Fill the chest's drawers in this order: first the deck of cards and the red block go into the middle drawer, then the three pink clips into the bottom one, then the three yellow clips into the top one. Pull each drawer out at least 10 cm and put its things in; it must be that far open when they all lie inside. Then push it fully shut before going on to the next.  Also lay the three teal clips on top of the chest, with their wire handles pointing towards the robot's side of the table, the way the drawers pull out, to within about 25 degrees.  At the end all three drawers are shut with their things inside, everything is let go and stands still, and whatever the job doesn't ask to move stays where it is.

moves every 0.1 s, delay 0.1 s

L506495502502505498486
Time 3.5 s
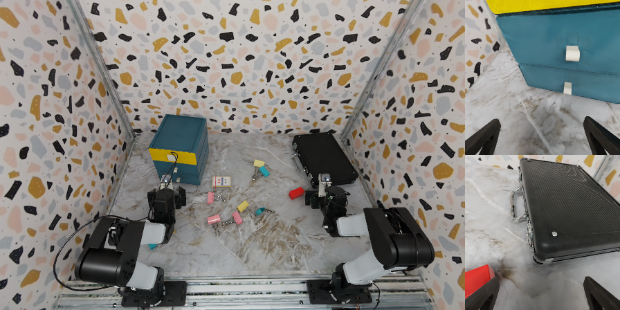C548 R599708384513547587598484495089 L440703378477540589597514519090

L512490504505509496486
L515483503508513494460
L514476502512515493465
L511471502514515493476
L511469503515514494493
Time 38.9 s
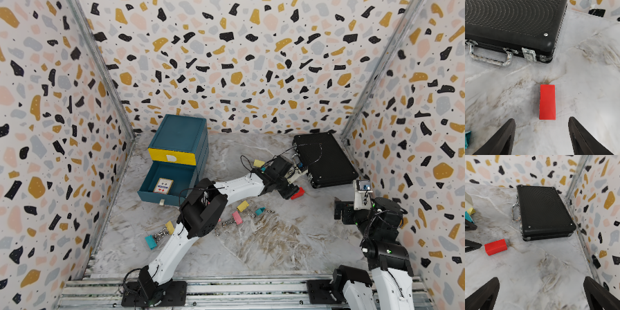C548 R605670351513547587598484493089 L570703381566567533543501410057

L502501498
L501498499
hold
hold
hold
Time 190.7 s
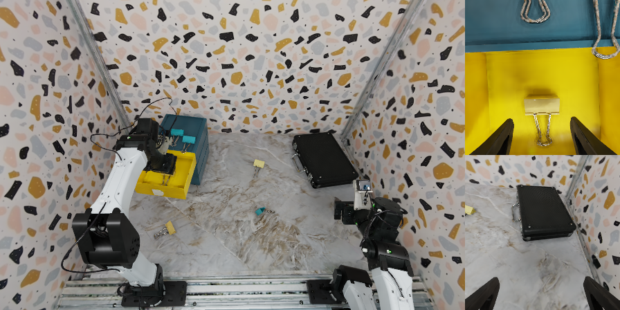C548 R605671351514547587598484493089 L444664382507589546599501484060

L531484500501496499510
L539500496499497499510
L542507495500497499506
L525506496500496500500
L524501498503496500500
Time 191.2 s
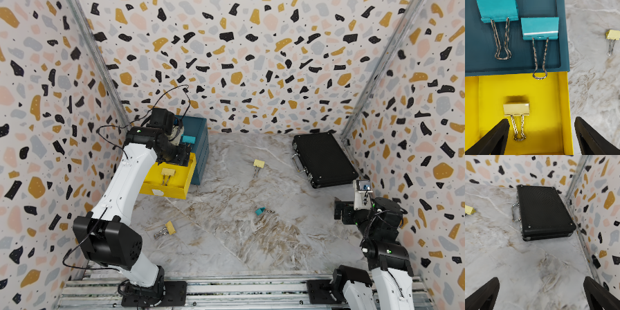C548 R605671351514547587598484493089 L460660381510587548598499481070

L528496501506496499500
L536495500508497499500
L530497501506498499500
L529498504507497499500
L531498507508497499500
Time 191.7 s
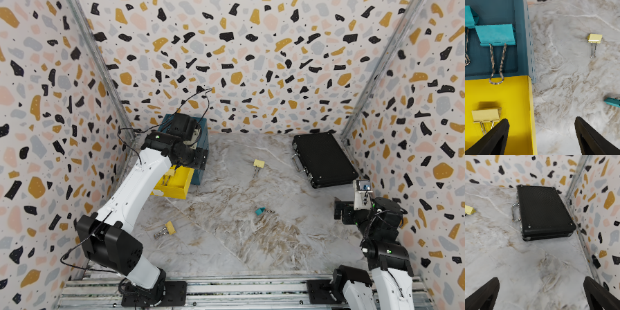C548 R605671351514547587598484493089 L473658380513584553598498479070

L537499508509498499500
L533500507507499499500
L531506513506498499500
L531513518505498499500
L537520522505499500500
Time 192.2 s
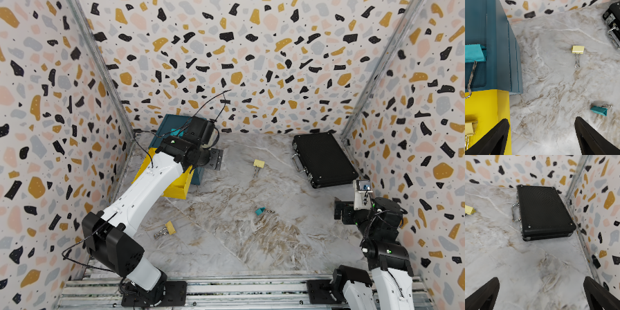C548 R605671351514547587598484493089 L487657381518578560597497475070

L531520518504499500500
L527522521504498500500
L525524525504497500500
L530528529504497500500
L524525522503498501500
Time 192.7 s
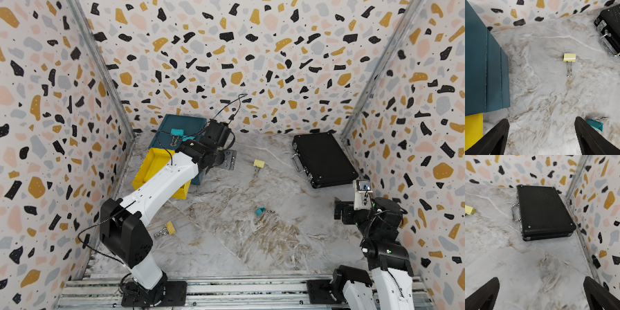C548 R605671351514547587598484493089 L499664388520575563596497472070

L524524522503498501500
L524522524505498500500
L529528528505498500500
L523523523504498500500
L524521523504498500500
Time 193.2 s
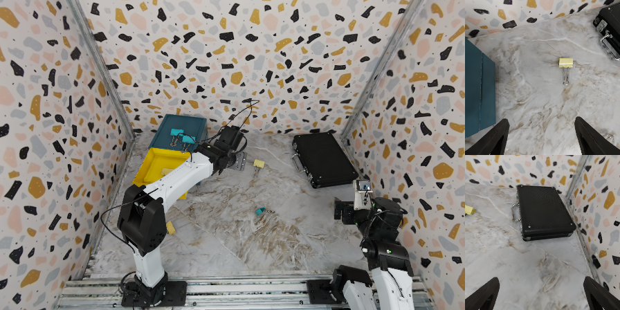C548 R605671351514547587598484493089 L508675395521575563596498471070

L526518526505498499500
L532521530506498499500
L525518523505498500500
L524520522504498500500
L525518524505498499500
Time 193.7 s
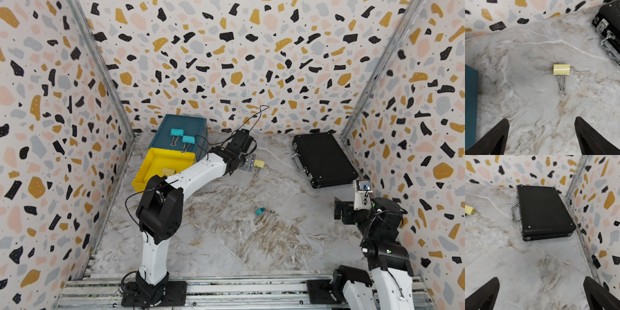C548 R605671351514547587598484493089 L516683401522573565595499469070

L531521530506498499500
L524520522504498500500
L525523521504498500500
L526522522504498500500
L531525527505498500500
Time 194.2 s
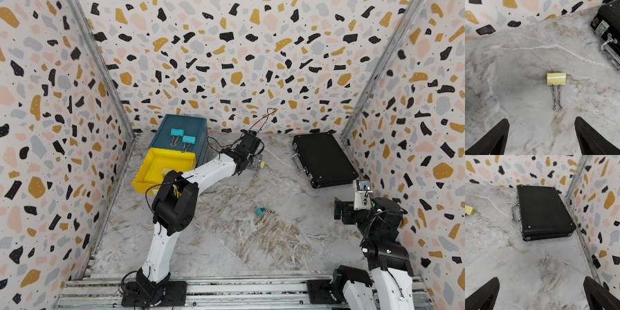C548 R605671351514547587598484493089 L525689410523570567595499469070

L524523520504498500500
L521524517503499501500
L519521517503498500500
L521518520504498500500
L518519516504498500500
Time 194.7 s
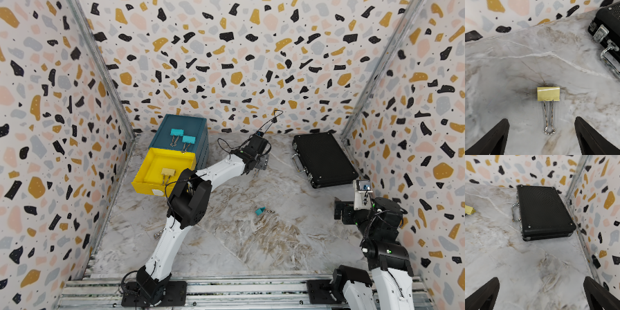C548 R605671351514547587598484493089 L533696417525568569595498468070

L513522510
L509521508
L507519509
L507516509
L506516508
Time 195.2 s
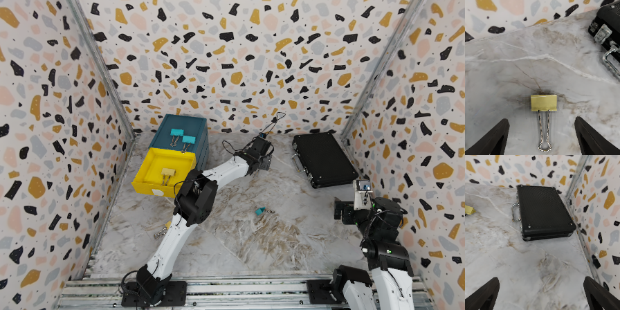C548 R605671351514547587598484493089 L536701419525567570595498468070

L505517507
L504518507501498502500
L504518506
L503516506
L502513504
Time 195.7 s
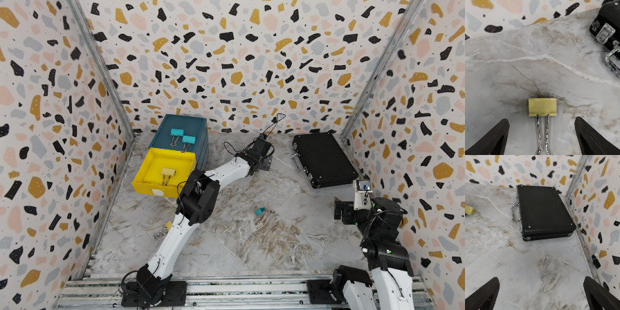C548 R605671351514547587598484493089 L537704420525567570595498468070

L502511504
L502510504
L502510504
L502510504
L502511504
L502511504
L501511503
L501512503
L501512503
L501512503
L501512503
L501512503
L501512503
L501512503
L501512503
L501511502
